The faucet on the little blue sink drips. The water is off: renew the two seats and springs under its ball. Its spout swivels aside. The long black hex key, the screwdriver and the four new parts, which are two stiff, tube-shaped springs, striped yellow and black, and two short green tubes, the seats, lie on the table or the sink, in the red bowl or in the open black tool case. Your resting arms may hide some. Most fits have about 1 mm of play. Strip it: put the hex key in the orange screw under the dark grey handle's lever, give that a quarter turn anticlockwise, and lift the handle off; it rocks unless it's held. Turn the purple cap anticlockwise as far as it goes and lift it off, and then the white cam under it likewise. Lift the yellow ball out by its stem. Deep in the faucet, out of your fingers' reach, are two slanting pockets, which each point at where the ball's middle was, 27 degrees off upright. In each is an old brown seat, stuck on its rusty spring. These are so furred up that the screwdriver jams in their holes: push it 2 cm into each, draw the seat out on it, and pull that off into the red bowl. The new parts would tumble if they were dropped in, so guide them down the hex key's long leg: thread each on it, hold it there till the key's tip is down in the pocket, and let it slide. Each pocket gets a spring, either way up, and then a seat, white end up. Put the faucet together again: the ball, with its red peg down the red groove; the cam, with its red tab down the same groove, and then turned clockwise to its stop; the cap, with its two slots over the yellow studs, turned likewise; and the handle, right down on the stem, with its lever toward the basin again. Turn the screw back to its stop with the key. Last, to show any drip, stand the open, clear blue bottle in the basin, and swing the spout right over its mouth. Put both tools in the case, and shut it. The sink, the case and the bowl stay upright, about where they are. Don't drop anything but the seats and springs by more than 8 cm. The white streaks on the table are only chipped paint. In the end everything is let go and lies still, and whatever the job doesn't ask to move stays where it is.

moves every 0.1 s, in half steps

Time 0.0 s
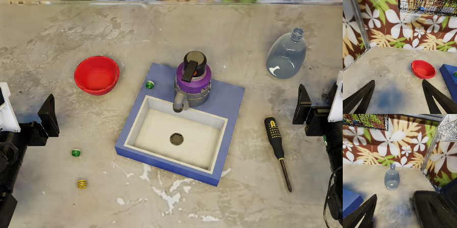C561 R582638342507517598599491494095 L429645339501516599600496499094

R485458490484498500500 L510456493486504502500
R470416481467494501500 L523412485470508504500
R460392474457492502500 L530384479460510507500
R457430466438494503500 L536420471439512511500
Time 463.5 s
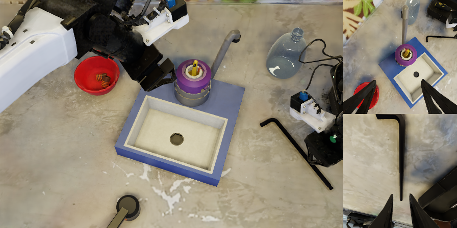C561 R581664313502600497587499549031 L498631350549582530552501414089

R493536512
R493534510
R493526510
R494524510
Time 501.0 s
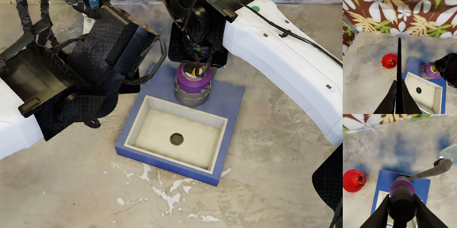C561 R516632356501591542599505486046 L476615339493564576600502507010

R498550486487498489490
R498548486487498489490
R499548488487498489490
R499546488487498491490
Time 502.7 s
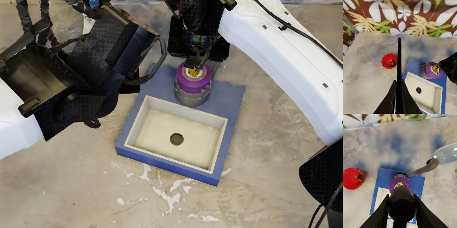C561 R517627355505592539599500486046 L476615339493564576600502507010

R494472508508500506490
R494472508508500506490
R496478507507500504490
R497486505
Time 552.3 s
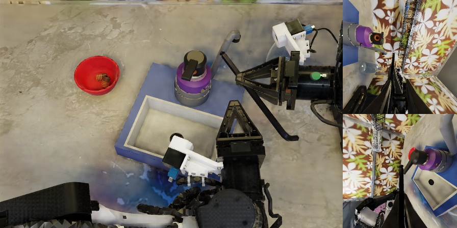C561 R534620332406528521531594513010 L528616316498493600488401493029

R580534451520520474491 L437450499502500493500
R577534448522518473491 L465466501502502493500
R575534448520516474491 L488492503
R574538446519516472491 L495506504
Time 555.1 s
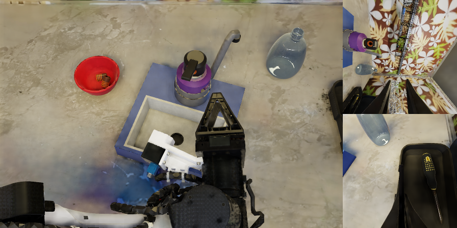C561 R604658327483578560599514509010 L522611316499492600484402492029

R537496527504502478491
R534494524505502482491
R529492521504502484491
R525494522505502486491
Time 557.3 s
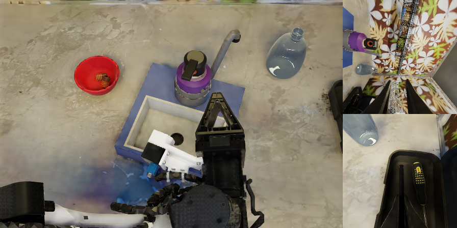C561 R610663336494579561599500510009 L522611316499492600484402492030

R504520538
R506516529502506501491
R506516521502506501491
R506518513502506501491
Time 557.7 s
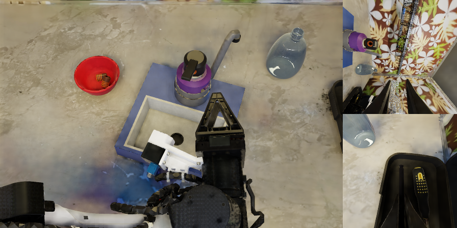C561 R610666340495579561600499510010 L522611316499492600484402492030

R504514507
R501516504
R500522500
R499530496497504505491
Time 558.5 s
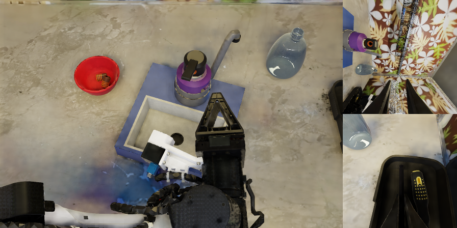C561 R611667343496577563600498509010 L522611316499492600484402492030

R494520487495504505491
R494520487495504505491
R495518489495502504491
R496512493
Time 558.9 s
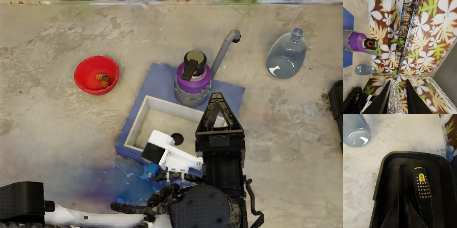C561 R611669341495578562600500508010 L522611316499492600484402492030

R499504496
hold
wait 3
R499500498500500500515
R499500498500500500515
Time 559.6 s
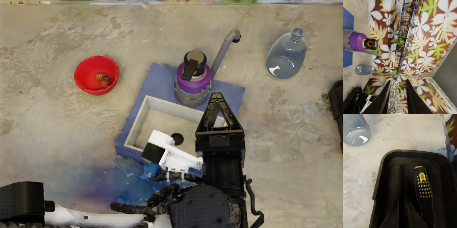C561 R611670341495579562600500508017 L522611316499492600484402492030

R499500498500500500513
hold
hold
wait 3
R505478480
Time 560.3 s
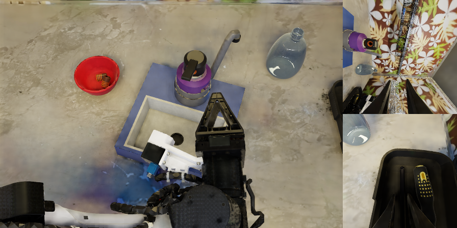C561 R610670341495579561600500508023 L522611316499492600484402492030

R510456460
R507436444
R508428438
R495458454
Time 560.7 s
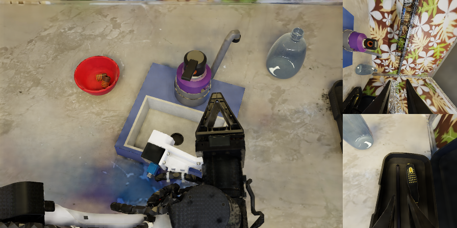C561 R614659335499577564600497505023 L522611316499492600484402492030

R487490468493496506500
R484510481492494508500
R488510487493496506500
R492506492497496505500
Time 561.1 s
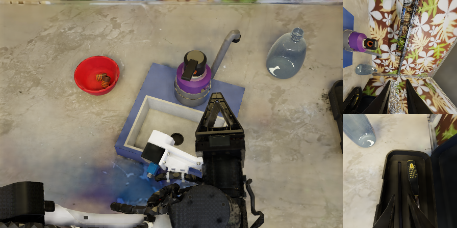C561 R612659332497578562600499506023 L522611316499492600484402492030

R495504495
R497502497
hold
hold
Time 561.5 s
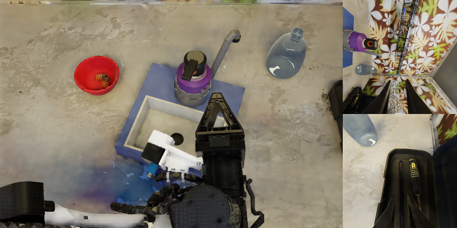C561 R612659331495578562600500507023 L522611316499492600484402492030

hold
hold
R493494473499506498476
R485486444499510496476
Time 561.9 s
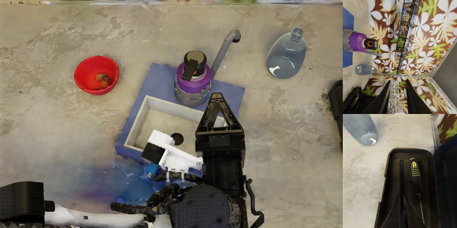C561 R611659329495579562600501507004 L522611316499492600484402492030

R480476427500514494491
R509450427501526489500
R537440430501538487500
R561436435497548488500
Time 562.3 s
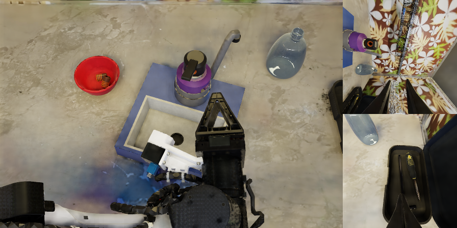C561 R612651319507576565600494497000 L522611316499492600484402492030

R568436440495550489500
R574432446495552489500
R580420451498552484500
R582414452500554484500
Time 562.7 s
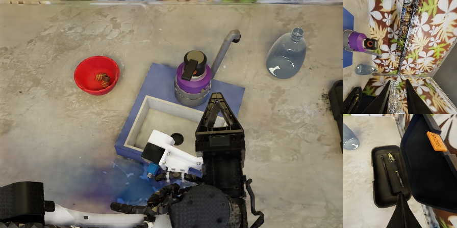C561 R622641311525576560596489474000 L522611316499492600484402492030

R582414450500554484500
R588414459502554483500
R592414466501554481500
R582430490502542485500
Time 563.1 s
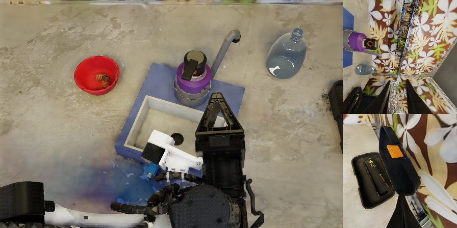C561 R634630306544574552586482453000 L522611316499492600484402492030

R566452505501532489500
R551468513502522491500
R542470515504518491500
R540462516507516488500
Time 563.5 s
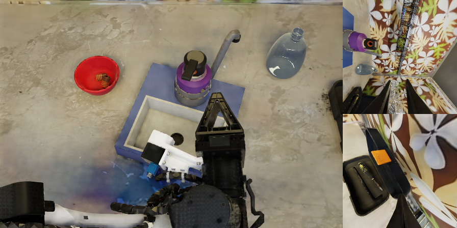C561 R640629306548575546582480446000 L522611316499492600484402492030

R536456519509512487500
R533456522509510487500
R531458522509510487500
R531460522509510487500
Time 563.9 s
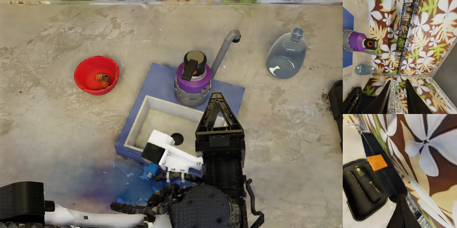C561 R643628308549575545581480444000 L522611316499492600484402492030

R528460519507510490500
R525460516507508490500
R520462513507508490500
R515466510507506490500
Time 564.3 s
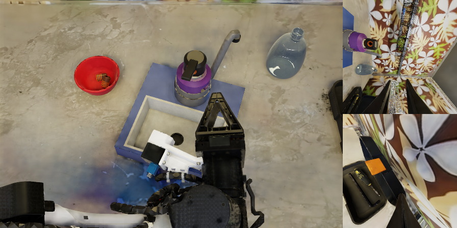C561 R644627309550574544580479444000 L522611316499492600484402492030

R515468508507506490500
R515468508507506490500
R513470509507506490500
R510478507506504492500
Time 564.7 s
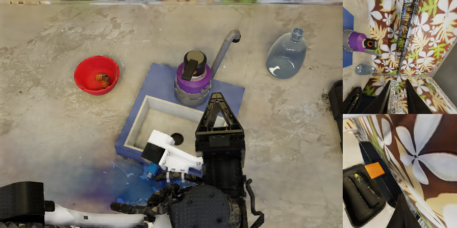C561 R646624310554572545578478442000 L522611316499492600484402492030

R505488503
R502494499
hold
hold
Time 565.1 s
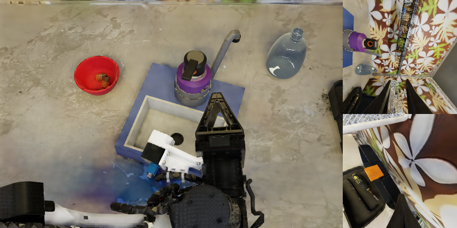C561 R646624310555570545577478440000 L522611316499492600484402492030

hold
R498504499
R496510499
R494516500
R493526498
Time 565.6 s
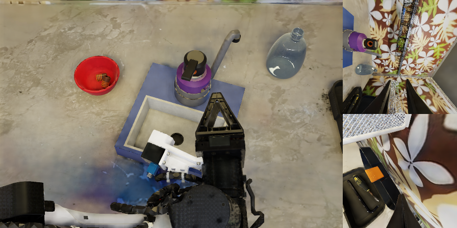C561 R646622311556569546577477440000 L522611316499492600484402492030

R491536496
R490538494495500505500
R491536496
R491534496
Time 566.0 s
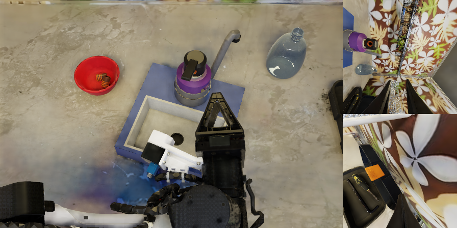C561 R646625311556569546577477440000 L522611316499492600484402492030

R491536496
R490538494
R490536494
R491534496
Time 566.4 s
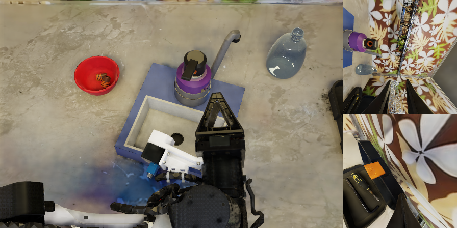C561 R645628311555570546577478441000 L522611316499492600484402492030

R491534496
R491534496
R492534494
R490534494
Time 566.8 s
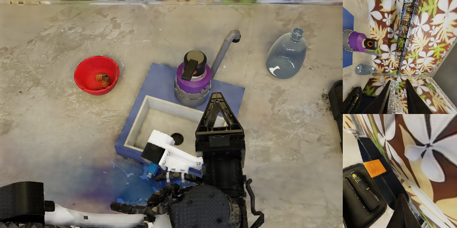C561 R644630311555570546577478441000 L522611316499492600484402492030

R490534494
R490534494
R493530496
R492530494
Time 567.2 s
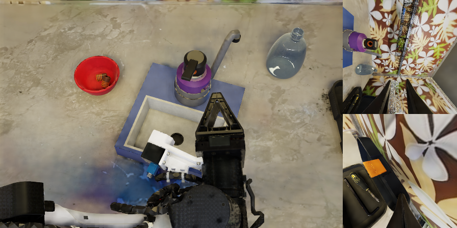C561 R644631311557568546577477440000 L522611316499492600484402492030

R490530494495500505500
R490530494495500505500
R490530493495500505500
R490530493493500506500
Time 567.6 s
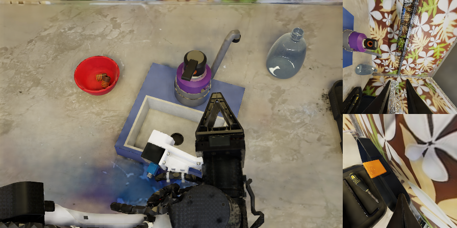C561 R644631311557567547576477439000 L522611316499492600484402492030

R490530493493498506500
R490528493492498508500
R489528491492498508500
R487528491492498508500
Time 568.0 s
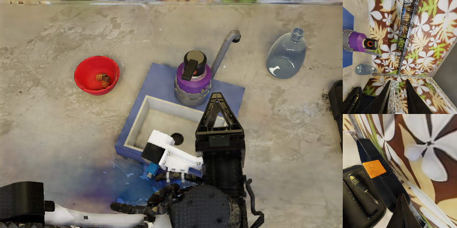C561 R645631311558566547576476439000 L522611316499492600484402492030

R489526491492498508500
R500500500500500500500
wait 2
R498504499
R496506493495500505500
R497510488494500508500
R489508491492500508500
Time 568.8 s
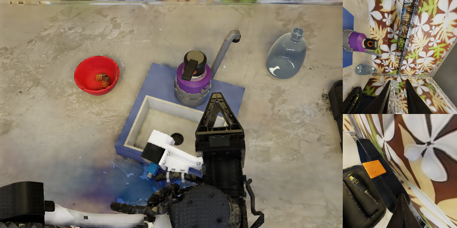C561 R645631311559566547576476439000 L522611316499492600484402492030

R481508493493498510500
R471506492493498510500
R462504492494498508500
R457504493494498508500
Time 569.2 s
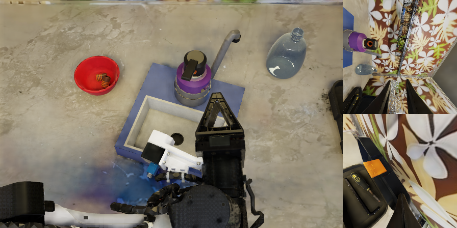C561 R642630311557567547576476440000 L522611316499492600484402492030

R455506494494500508500
R459508493496502507500
R459510493496502507500
R459512493496502507500
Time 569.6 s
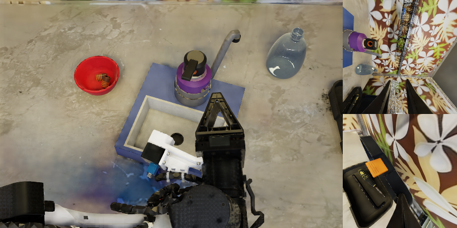C561 R636629311556568547577477441000 L522611316499492600484402492030

R460514492495502505500
R462514492495504505500
R466510491497504505500
R485468498505508496500
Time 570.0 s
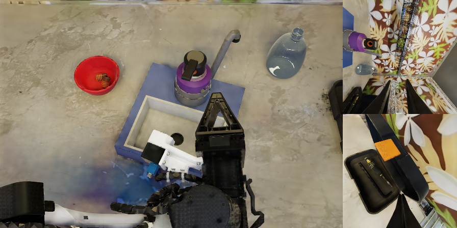C561 R627637309549576542581478445000 L522611316499492600484402492030

R500432506514508490500
R509412510515508487500
R516396514517508487500
R519408516519506484500
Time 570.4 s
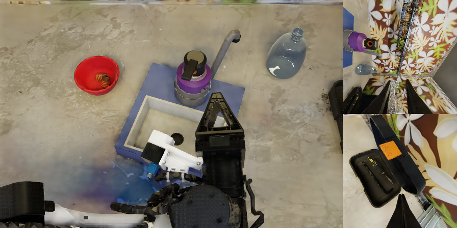C561 R625632308549577541580479444000 L522611316499492600484402492030

R519428516517506487500
R516448512515506487500
R519448516515506487500
R519444517517504485500
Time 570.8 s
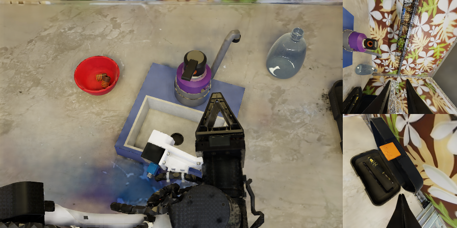C561 R624631308549578540580478444000 L522611316499492600484402492030

R522444519519504484500
R519448517517504487500
R514460515514502490500
R509474510509502493500
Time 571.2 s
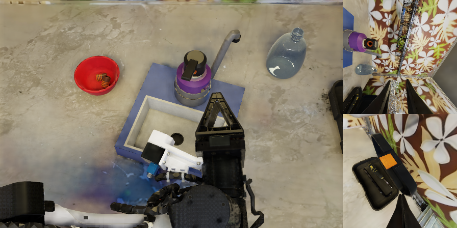C561 R626625310554572544578478441000 L522611316499492600484402492030

R505490505
hold
hold
hold
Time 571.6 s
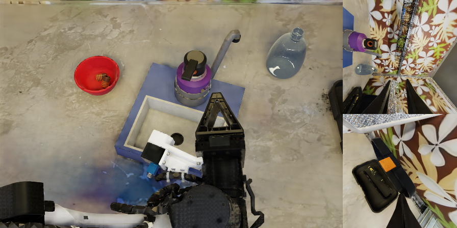C561 R627624310555571544577478440000 L522611316499492600484402492030

hold
R505508495501486502540
R509512489499472502540
R511518487498458501540
R500528492496446501540
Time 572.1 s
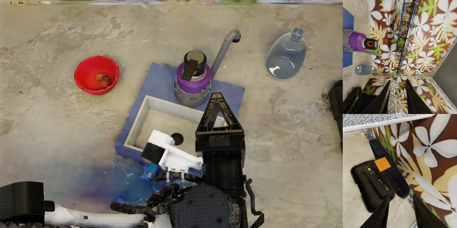C561 R631623307552570549580478445055 L522611316499492600484402492030

R490536501495438504540
R487534504497434503529
R485532506497436503513
R481534507497438503505
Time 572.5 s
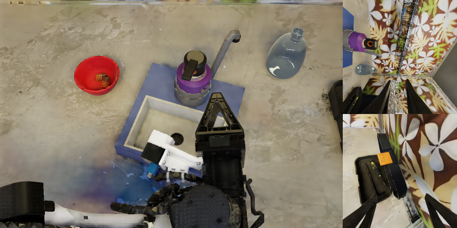C561 R634625305540571558591478464093 L522611316499492600484402492030

R477532508499444504500
R476528504499448504500
R478526502500450506500
R479524500500452506500
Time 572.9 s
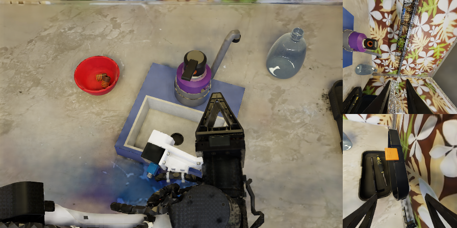C561 R634629305528572564596478483093 L522611316499492600484402492030

R478514502502462506500
R474504505504472505500
R475500507504480505500
R478502504502486506500
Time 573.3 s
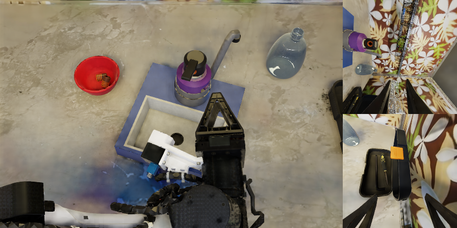C561 R633630305522571566597477493093 L522611316499492600484402492030

R482504503502490508500
R482506503500492508500
R486506502500494508500
R492504500500496506500
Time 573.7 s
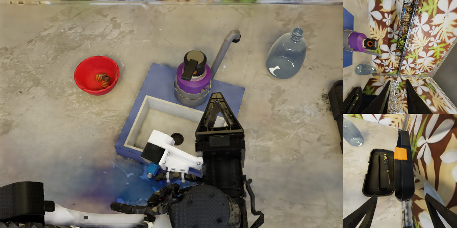C561 R632630305518572567598479496093 L522611316499492600484402492030

R496502499
hold
hold
hold
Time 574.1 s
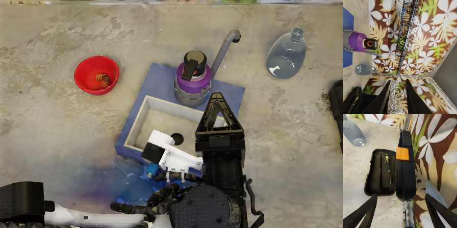C561 R631630305516572568598481497093 L522611316499492600484402492030

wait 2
R503516518
R504530536501500498500
R506546550
R508558552
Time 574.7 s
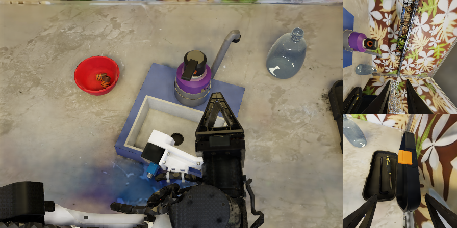C561 R630634310514571569598481500093 L522611316499492600484402492030

R490548538499506498500
R470530525501508498500
R443518510501508498500
R420514497500508500500
